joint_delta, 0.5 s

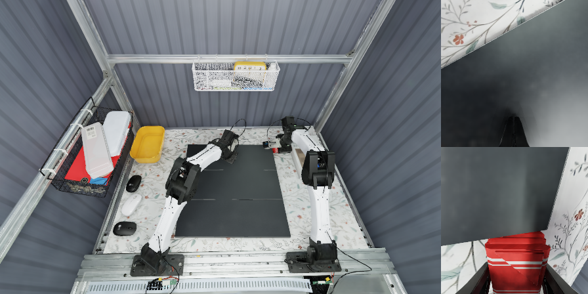R joints 1 145 125 -50 2 -92, 571 -295 24, 35 -2 -94, 94 5 34, 51. L joints -31 140 114 -33 -1 1, 509 -1 31, 45 -26 -86, -51 -86 0, 0. Camera -113 67 887, 63 -2 -78, -2 -100 1

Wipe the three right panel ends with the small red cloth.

R508401347403497512493 L501513485484501500500
